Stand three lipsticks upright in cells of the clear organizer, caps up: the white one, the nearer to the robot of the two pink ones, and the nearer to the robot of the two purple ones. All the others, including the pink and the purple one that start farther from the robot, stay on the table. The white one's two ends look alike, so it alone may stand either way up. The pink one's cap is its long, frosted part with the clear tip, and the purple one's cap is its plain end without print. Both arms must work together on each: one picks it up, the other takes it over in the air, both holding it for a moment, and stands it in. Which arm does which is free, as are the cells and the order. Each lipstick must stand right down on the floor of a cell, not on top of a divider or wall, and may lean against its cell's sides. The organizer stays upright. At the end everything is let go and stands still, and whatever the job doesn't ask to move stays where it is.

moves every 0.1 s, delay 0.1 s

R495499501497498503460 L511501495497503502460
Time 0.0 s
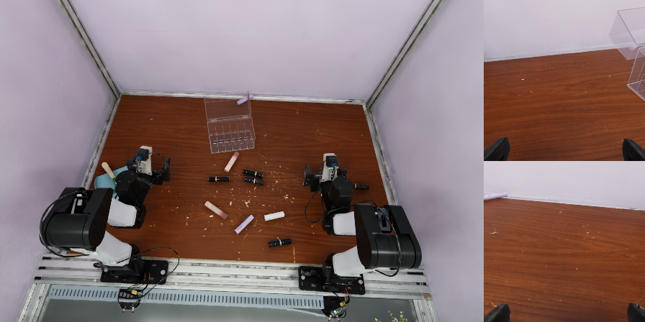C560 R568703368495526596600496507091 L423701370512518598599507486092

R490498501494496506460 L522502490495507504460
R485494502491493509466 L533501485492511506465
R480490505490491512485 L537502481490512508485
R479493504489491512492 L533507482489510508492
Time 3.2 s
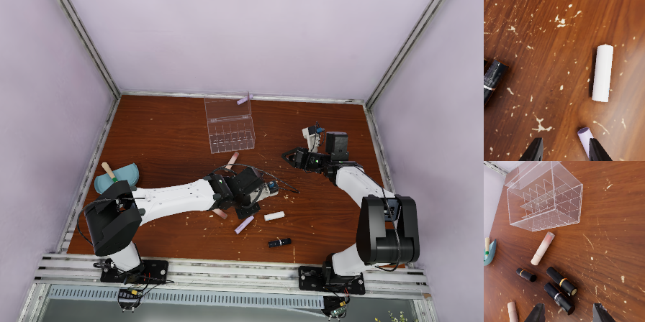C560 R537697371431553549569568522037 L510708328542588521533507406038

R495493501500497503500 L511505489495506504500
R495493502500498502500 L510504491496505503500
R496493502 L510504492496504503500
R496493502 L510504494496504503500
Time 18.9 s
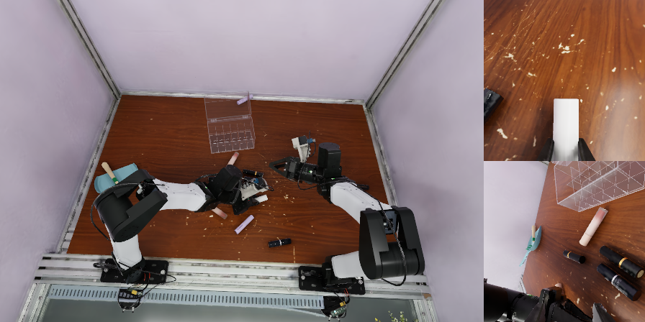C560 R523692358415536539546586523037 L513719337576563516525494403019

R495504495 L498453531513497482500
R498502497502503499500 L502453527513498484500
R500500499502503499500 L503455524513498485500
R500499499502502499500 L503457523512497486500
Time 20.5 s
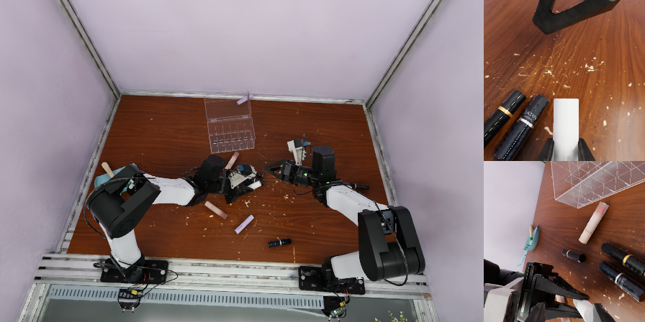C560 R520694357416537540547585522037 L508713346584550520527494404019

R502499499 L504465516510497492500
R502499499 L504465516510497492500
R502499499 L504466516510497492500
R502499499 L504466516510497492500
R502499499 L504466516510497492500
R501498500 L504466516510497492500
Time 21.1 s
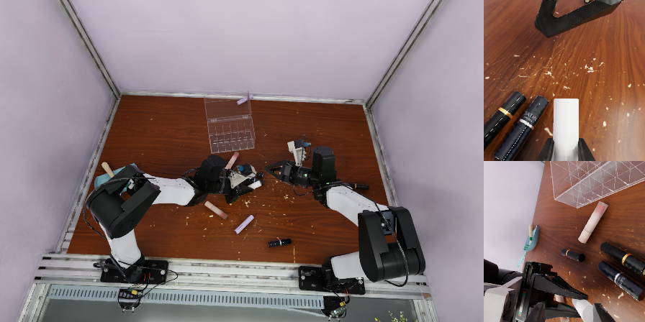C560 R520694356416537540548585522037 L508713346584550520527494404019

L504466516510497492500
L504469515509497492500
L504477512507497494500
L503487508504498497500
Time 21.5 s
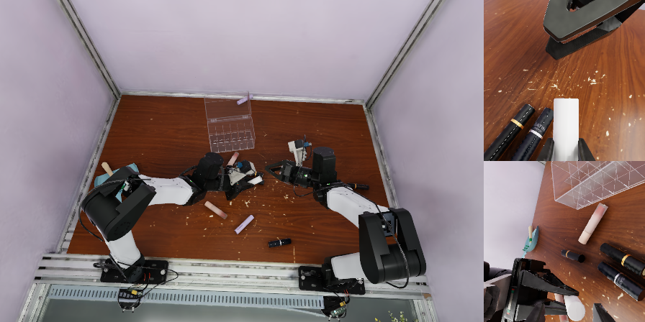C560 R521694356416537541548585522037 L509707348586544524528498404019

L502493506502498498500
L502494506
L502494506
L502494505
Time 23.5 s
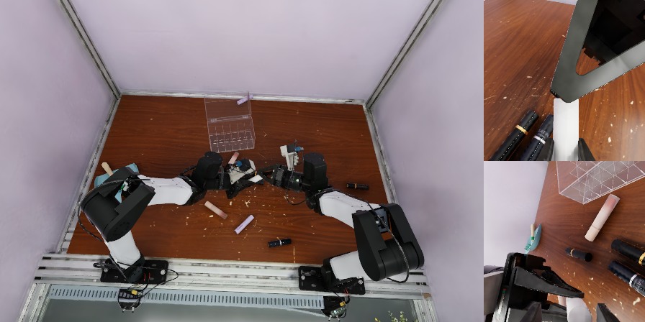C560 R514696354415534541546586524042 L509705349587542525528499404019

R498509501 L501496504
R500508502 L502496503
R500507501 L502496503
R501507501 L502496503
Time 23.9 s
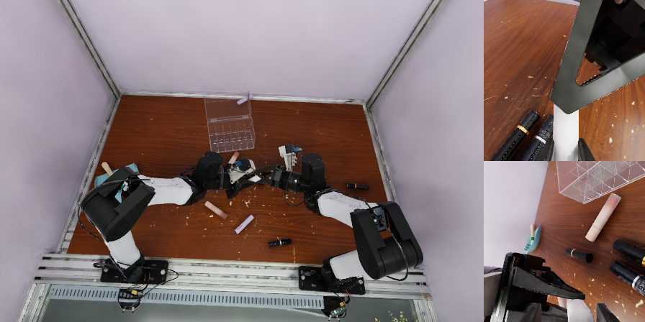C560 R513697354416534541546586523042 L509705349587542526529499404019

R501508501 L502496503
R500508501 L502496503
R500508500 L502497502
R501508501 L501498501
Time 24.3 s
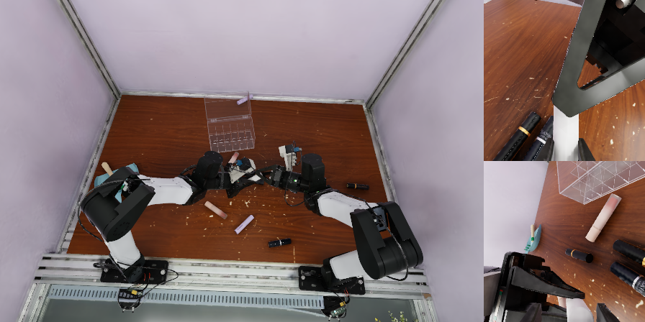C560 R513697354416534541546586524042 L509705350587542526529499404019

R501508500
R501508500
R501508500
R500507501
R500507501
R500507501
R500505501
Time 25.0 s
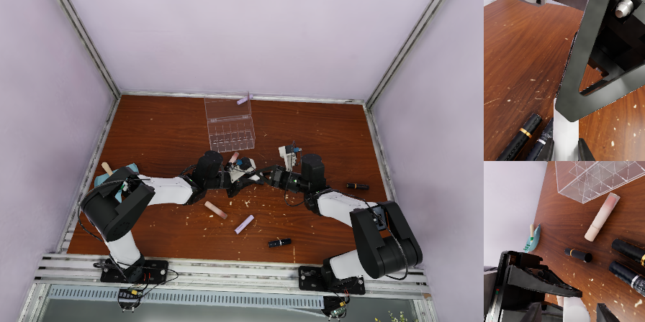C560 R513697354416535541546586523042 L509704350587541527530499404019

R500505501
R500505501
R500505501
R500505501
R500505501
R500505501
R500504500
hold
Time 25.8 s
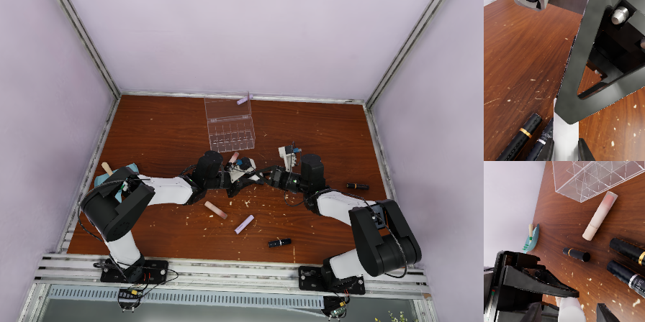C560 R513699354416535541547586522042 L509704350587541527530499404019

hold
hold
R500500500500499501495
R500500500500499501495
R500500500500499500492
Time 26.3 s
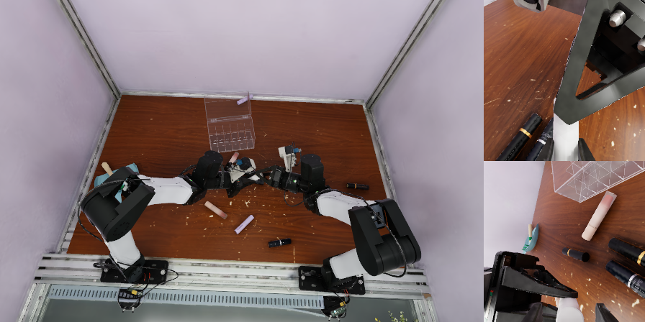C560 R513699354416535541547586522040 L509704350587541527530499404019

R500499499500499500492
R500499499500499500492
R500499499500499500492
R500499499500499500492
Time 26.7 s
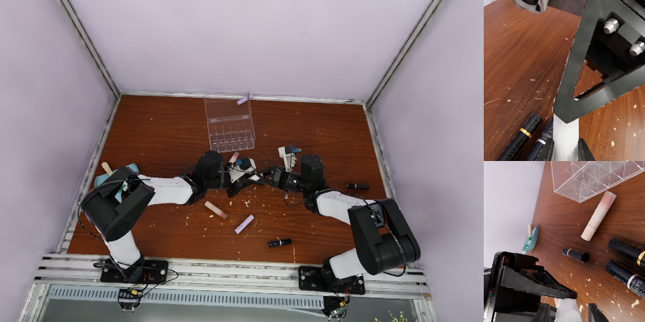C560 R513699354416535541547586522028 L509704350587541527530499404019

R500499499500499500492
R500499499500499500492
R500499499500499500492
R500499499500499500492
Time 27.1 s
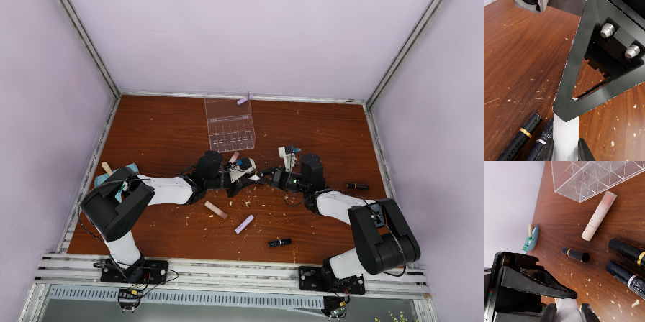C560 R513699354416535541547586522019 L509704350587541527530499404019

R500499499500499500495
R500499499500499500495
R500499499500499500506
R499499498
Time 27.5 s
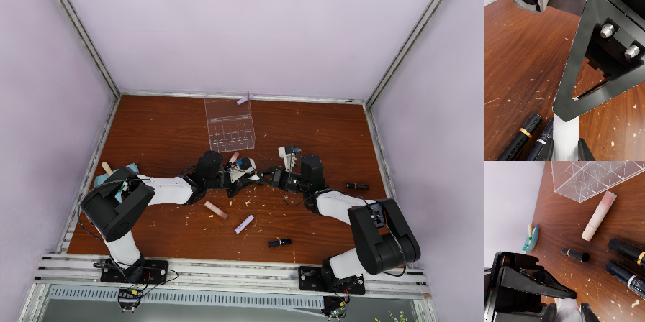C560 R513699354416535541547586522019 L509704350587541527530499404019

R499500498
hold
L500500500500500500519
L500500500500500500519
L500500500500500500513
hold
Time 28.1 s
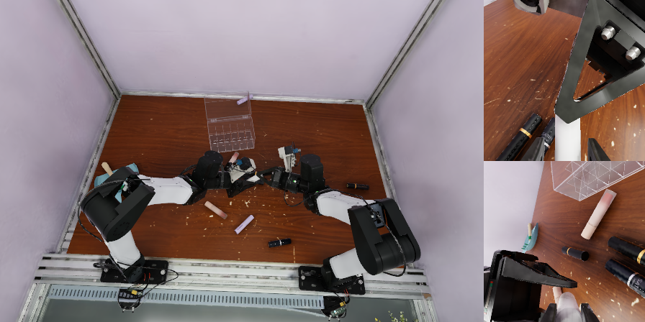C560 R513699354416536540547586522019 L509704350587541527530499404037

R500498500
R500498501
hold
R500498501
R509491505 L488495495500500501500
R519485510 L477490490499499502500
R512479522504501493500 L474494477495495508500
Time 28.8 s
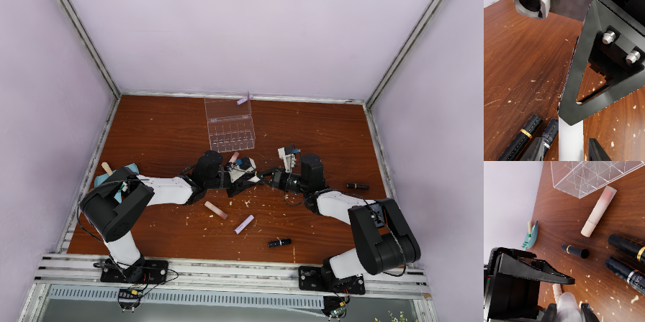C560 R514700354415536539547586521019 L509702350587541527530500405037

R498474533507500486500 L476504467490492514500
R492482525506499487500 L484517472489493514500
R489492525505500483500 L486528468486490518500
R489506526502502479500 L484535466483487522500
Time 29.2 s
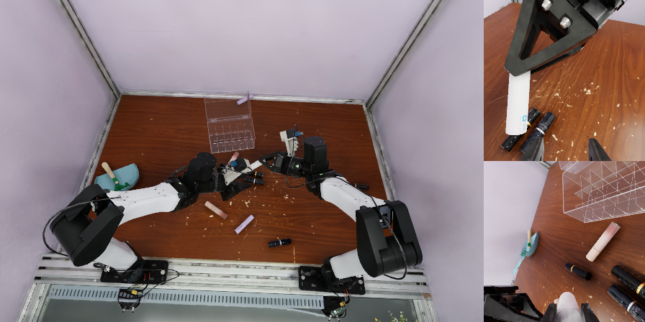C560 R514689363418539542553580530019 L505695343584544531535501406037

R491509522500503482500 L483532473485488519500
R490503527503503481500 L483527471486487519500
R491502530504504478500 L481525472486485521500
R493503527503504482500 L483521479488487518500
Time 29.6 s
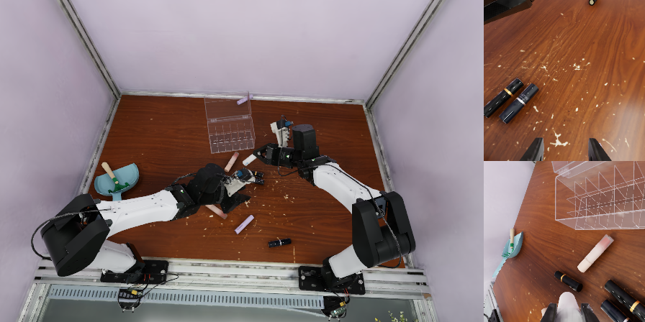C560 R509688370425550543565569532019 L503700334573560533543497410037

R491500528504504481500 L485516475489487518500
R492502529504504478500 L483516474488484520500
R494503526503504482500 L483515480490486517500
R491501528505503480500 L483514475489486518500
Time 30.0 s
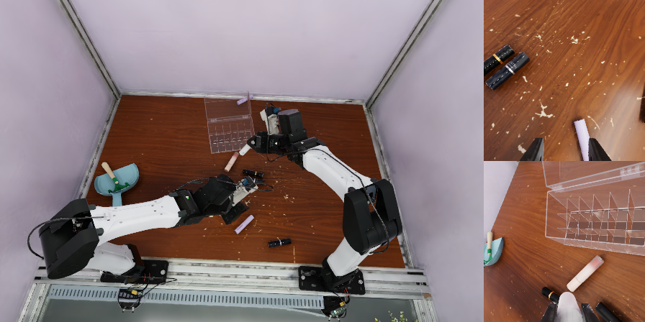C560 R504685379434559546575556536019 L502701325560573533552496415037

R492502529505504478500 L479517474488484521500
R495502526504504482500 L481515480491487518500
R493501527505503480500 L483520478491488518500
R494501528504504478500 L479528480490487520500
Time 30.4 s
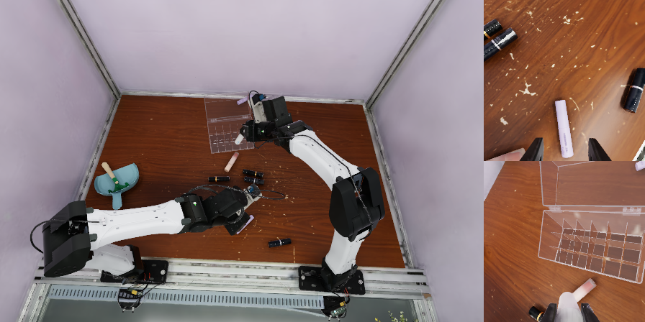C560 R499682387443566549582541539019 L501700317549581532560495420037

R495502527504504481500 L481527486492489518500
R493504526504503480500 L485526488493491516500
R495508524503504478500 L486526492495492514500
R496507524503504481500 L488524494496493513500
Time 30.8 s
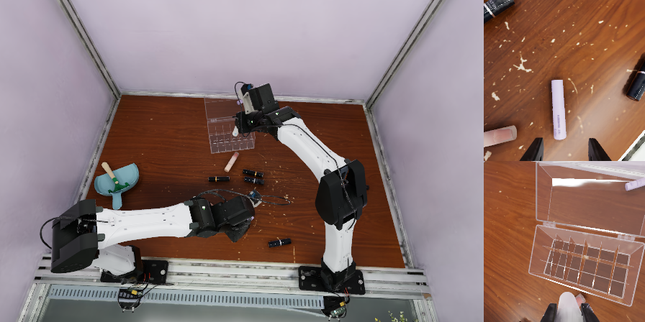C560 R494680395454571553587525541019 L500705313538588530567497426037

R498514521503504482500 L489522496497495511500
R502520516502504483500 L490519499498497509500
R501519518502504484500 L491517501499498508500
R501520514502503487500 L491515501499498508500
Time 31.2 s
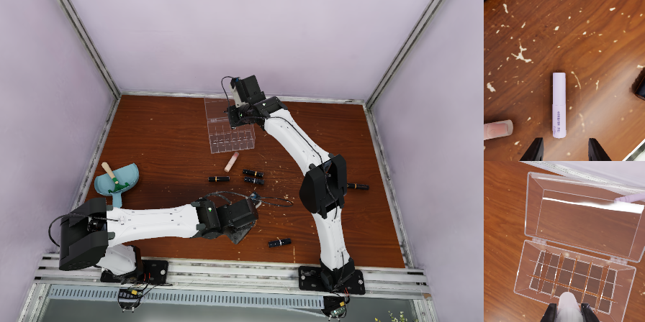C560 R491681402465575556590511542019 L499708312533590529570498428037

R503519509501503490500 L492514500499499507500
R504518506501503492500 L492512500499499507500
R503515507501503494500 L492511500500499506500
R502516507501503495500 L492511500500499506500
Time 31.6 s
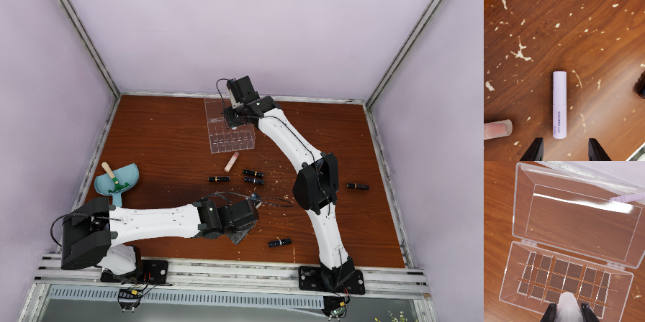C560 R490685404470577557591504542019 L499709312532590529570498429037

R501517507501503496500 L492511501500499506500
R501516506501503497500 L492511501500499506500
R501515506501503497500 L492511501500499506500
R501515505501503497500 L492511500500499506500
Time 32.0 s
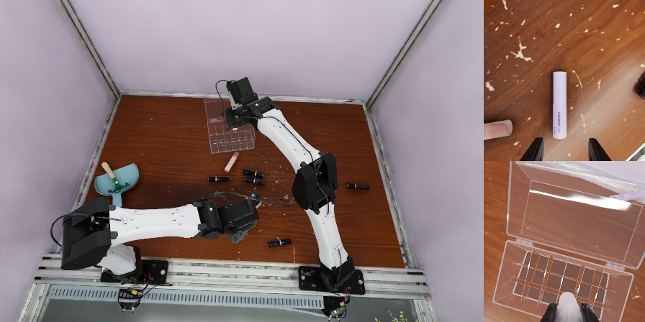C560 R491687405472577557591502542019 L499709312532590529570498429037

R501513505501503497500 L492511500500499506500
R500513505501503498500 L492510500499499506500
R501511505501503498500 L492509500499499506500
R501511505501503498500 L492509500499499506500
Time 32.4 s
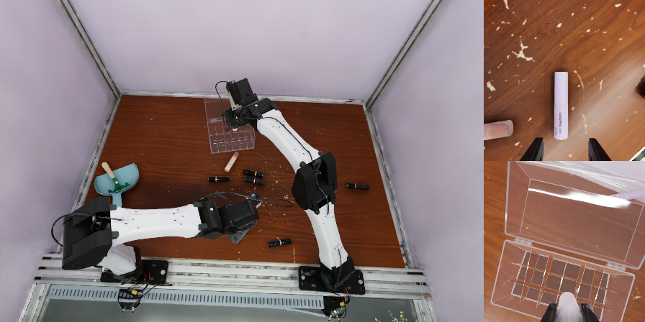C560 R491687405472577557591502542019 L499709312531590530571499429037

R501510504501503498500 L493509499499500505500
R501510504501503498500 L493508499499500505500
R501510504501503498500 L493508499499500505500
R501509504501503498500 L493508499499500505500
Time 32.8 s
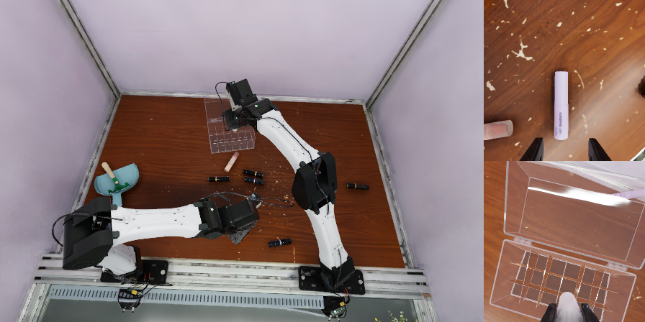C560 R491688405472577557591502542019 L499709312531590530571499429037

R501508505501503498500 L493508499499500505500
R502508505501503498500 L493508498499500505500
R502508505501503498500 L494507498499500505500
R501508505501503498500 L495505499500500504500
R501508505501503498500 L496503500
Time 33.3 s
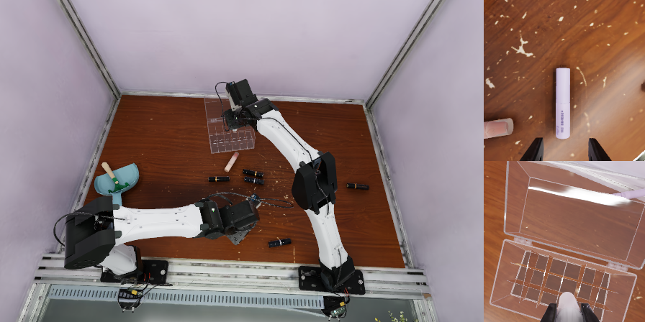C560 R490688405472577557591502542019 L498711312529591529571500429037

R502508505501503498500 L496502500
R501508505501503498500 L497502500
R502508505501503498500 L497502500
R502508505501503498500 L497502500
R502508505501503498500 L497502500
R502508505501503498500 L497502500
R501508505501503498500 L497502500
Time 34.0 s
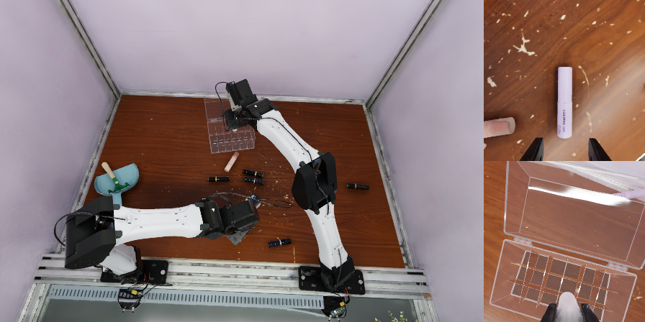C560 R491688405473577557591502542019 L497711312528591529571501429037

R501508504501502498500 L498502500
R500508503
R500506502
R500506501
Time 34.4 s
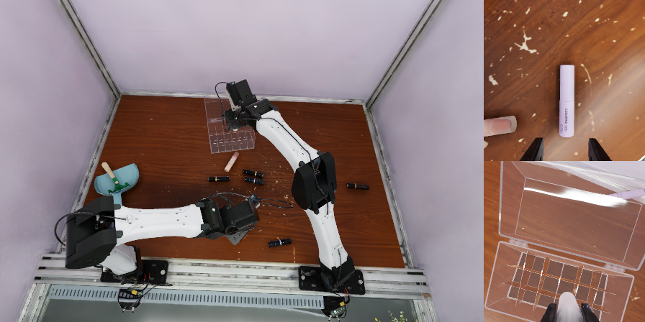C560 R491689406474577558591500541019 L497711312527592530571502429037

R500506501
R500506501
R500505501
R500505501
R499508502 L501502500
R498511503500499501500 L501505501
R498512503 L502506501
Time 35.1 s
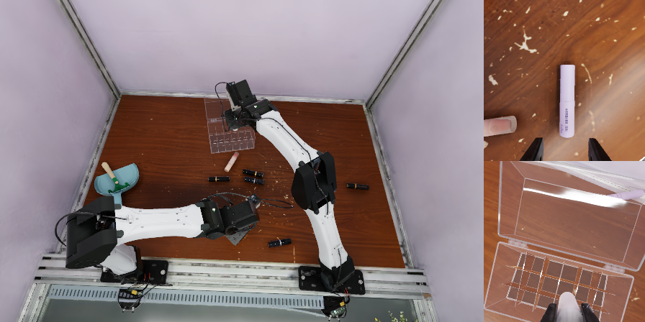C560 R491689406474577558591500541019 L497712312526592530571503429037

R498514502 L503507502
R498510502 L504507502
R498509503 L504507502
R499509502 L503508502
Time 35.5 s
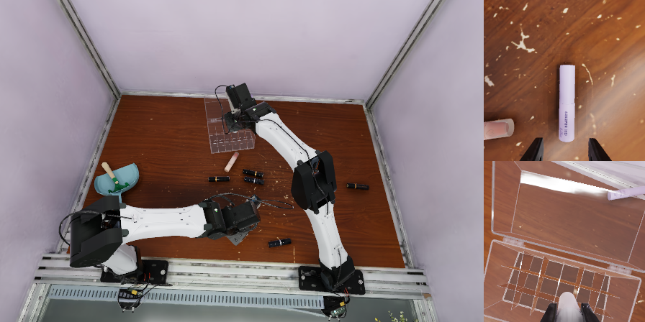C560 R491693406474577558591500541019 L497714312525592529571503429037

R499509502 L503509503
R499509502 L502509502
R499508502 L501511502
R499507502 L501511501
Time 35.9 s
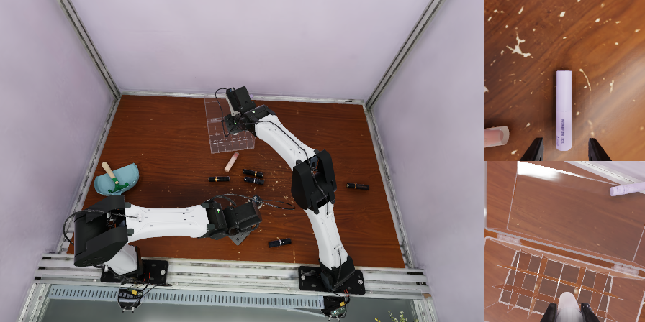C560 R491696406474577558591500541019 L499715312526592530571503429037

R499507501 L500511501
R499508501 L500512502
R499507502 L500512502
R499506502 L499511502
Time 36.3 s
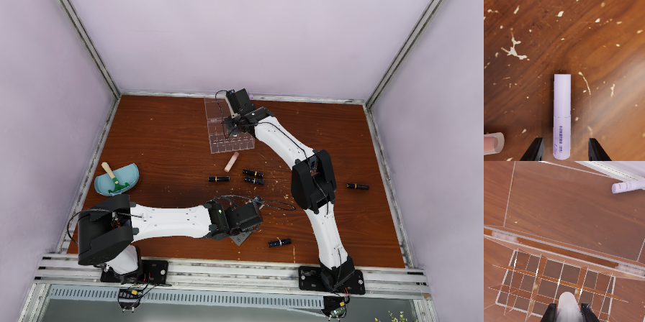C560 R491698406474577558591500541019 L500717313526592530571502429037

R499508501 L499511503
R499509501 L499511503
R499508501 L499511504
R499508501 L499512504
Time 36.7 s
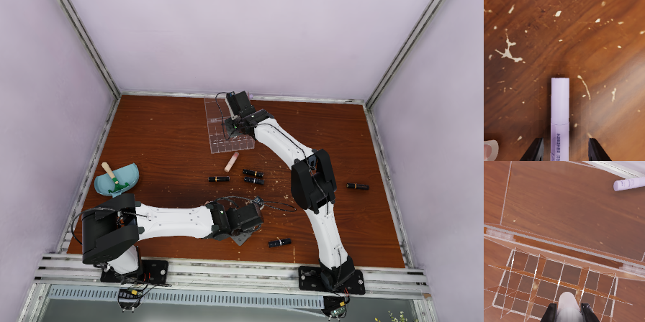C560 R491701406474577558591500541019 L501719313526592530571502429037

R499509501 L499512504
R500509501 L499511504
R500509501 L498512504
R499509502 L498512504
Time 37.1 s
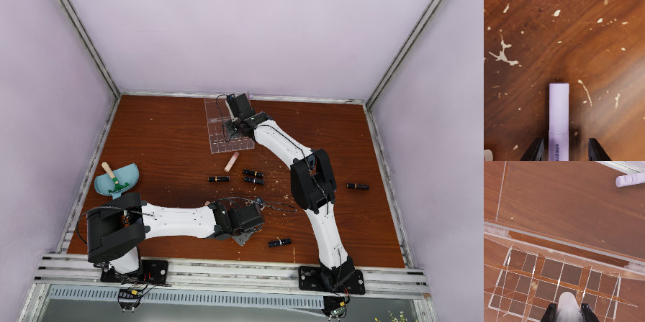C560 R491703406474577558591500541019 L501721314526592530571503429037

R499508501 L498512504
R499509501 L498509503
R499511501 L497507502
R499511501 L497505501
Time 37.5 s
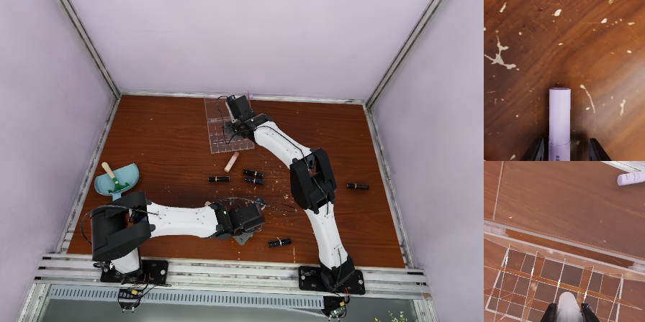C560 R491705406474577559591500541019 L502723314526592530571503430037

R499512501 L496505501
R500513501 L496505501
R500513501 L496505501
R500514501 L496505501
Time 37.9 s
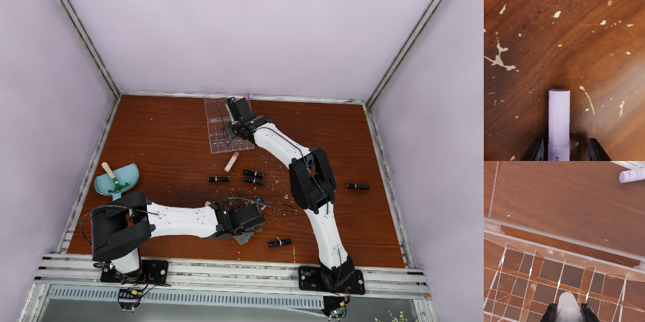C560 R491707406474577559591500541019 L502723315527592530571503430037

R499513501 L496505501
R499512500 L496505501
R499510500 L496505500
R500508501 L498503499
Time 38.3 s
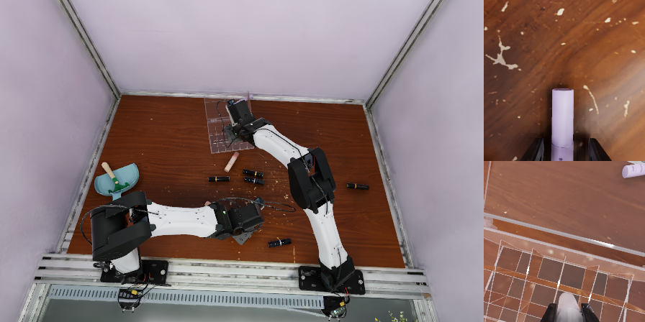C560 R491709406474577559591500541019 L501724315526592530571503430037

R500506501 L500502499
R500505500 L499502499
R500506500 L499502499
R500506500 L499502499
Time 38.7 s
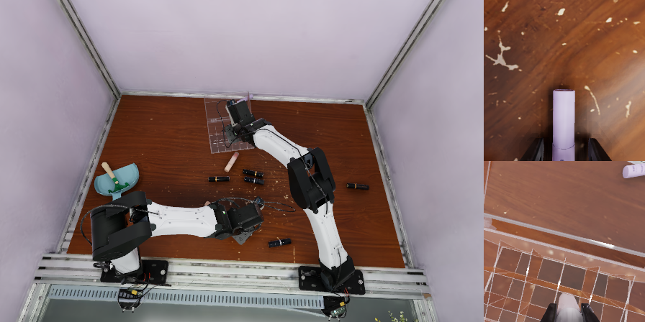C560 R490710406474576559591500541019 L501724315527592530571503429037

R500506500 L499502498
R500506500 L499502498
R500506500 L499502499
R500506500 L499502498
R500506500 L499502498
R500505500 L499502499
R499503499 L499502498
R499503499 L499502498
R500503499 L499502499
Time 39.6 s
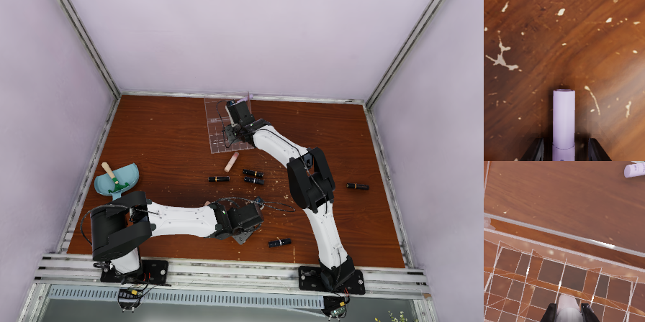C560 R490710407473576559591500541019 L501724315527592530571503429037

R500503499 L499502498
R500503499 L499502498
R500503498 L499502499
R500503498 L499502498
R500503499 L499502498
R500503499 L499502499
R500503499 L499502499
R500503498 L499502498
R500503499 L499502499
R501503499 L499502498
R501503499499500500514 L499502498499500500495
R500503498499500500510 L499502498499500500495
R500503498499500500505 L499502498499500500492
R500503499 L498502499499500500492
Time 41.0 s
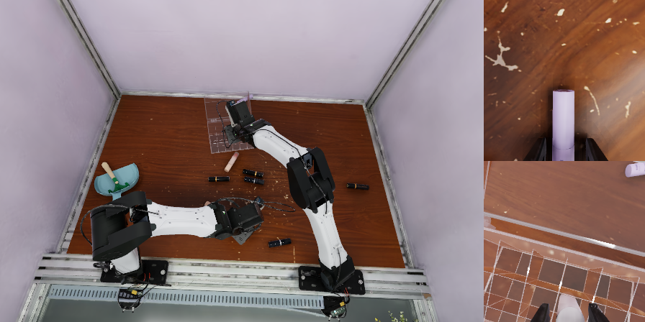C560 R490710406473576559591500541029 L501724315527591530571503429032

R501502499 L498502499499500501492
L498502499499500501492
L498502498499500501492
L498501498499500501492
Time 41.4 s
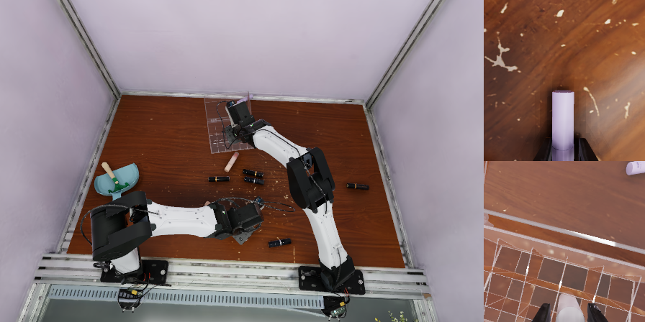C560 R490711406473577558591500541029 L502724315527591530571502429021

L498501498499500501492
L498501498499500501493
L498502498499500501495
L498502498499500501495
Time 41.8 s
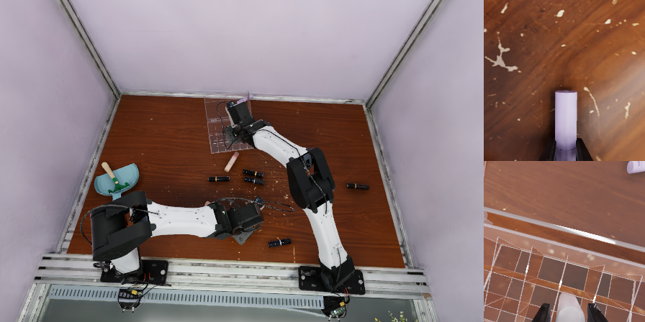C560 R490711406473577558591500541029 L501724315527591530571502429016

L498501498499500501506
L498501498
L498501498
L498502498
L498502498
L498502498
L498501498
L498502498
L498501498
L498501498
L498501498
L498501498
L498501498
L498502498
L498501498
L498501499
L498501498
L498501499
L498501498
L498502498
L498501498
L498501499
L498501498
L498501498
L498501498
R500486500 L497490500499499500500
R500473500 L497479501500499499500
R499466489494497502500 L494473510504495494500
R498461480488494505500 L492469520508491488500
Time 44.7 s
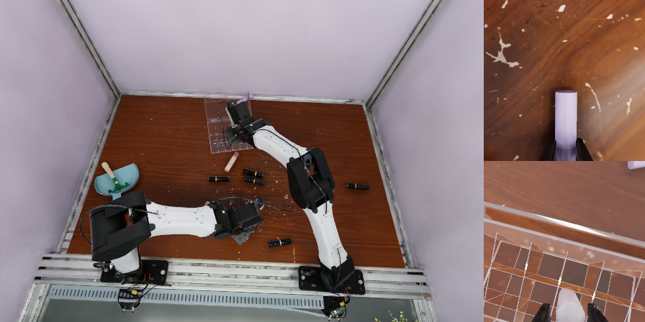C560 R490711405474578557591501541029 L500723315526592529571503429016

R498466469483491506500 L493469529512487481500
R500471461479490507500 L494472534515485479500
R502475458477490507500 L499472536516485477500
R502477457476490507500 L503469538518484475500
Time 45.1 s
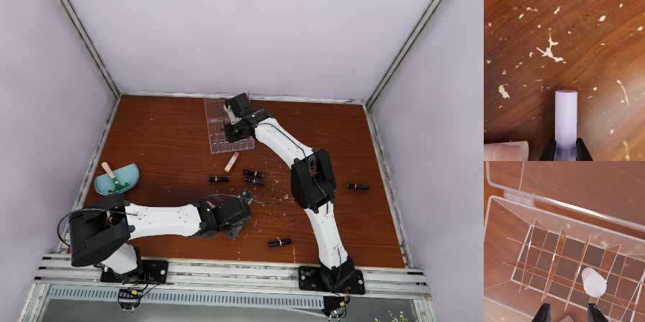C560 R488704398466584542587512547029 L494720320530588537577500437016

R502477456476490508500 L504466540519484474500
R501480455476490508500 L504464541519484473500
R501484453475489507500 L504462542519484473500
R501485453474488507500 L503460542520484473500
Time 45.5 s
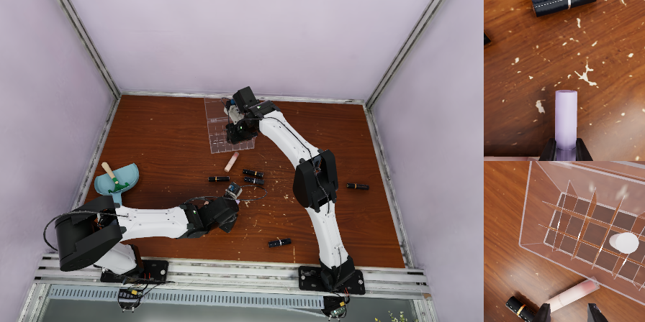C560 R488699387456588520582530549029 L490719327538578551585494447016

R501487453474488507500 L502459541520483472500
R502496452473488506500 L501458540520483472500
R503505461477490503500 L504460532517487477500
R503506464480491503500 L505461529516489479500
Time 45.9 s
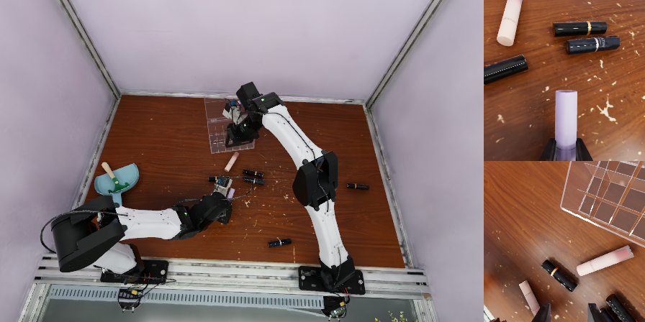C560 R487693376449586498574546549029 L488716336542564564589485458016

R502504468483492503500 L504465526515490481500
R502501471485493504500 L501470523513491483500
R502504474487495503500 L500475520511492486500
R502506477489496502500 L502476517509493487500
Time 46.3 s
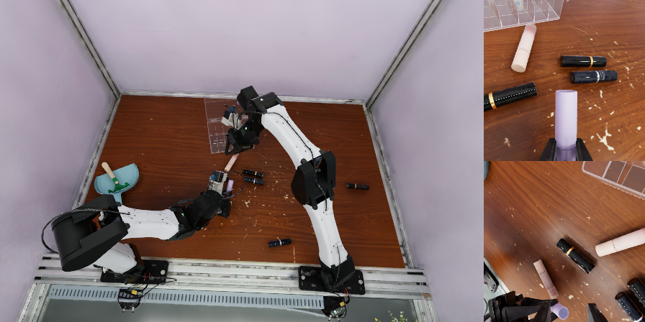C560 R487694369446583484570554546029 L488712341544553572590477462016

R502506479491496502500 L502477515509494488500
R501498482494496503500 L501479513508494490500
R500493484497496504500 L500481512507494491500
R499490486499497504500 L500481512507495491500
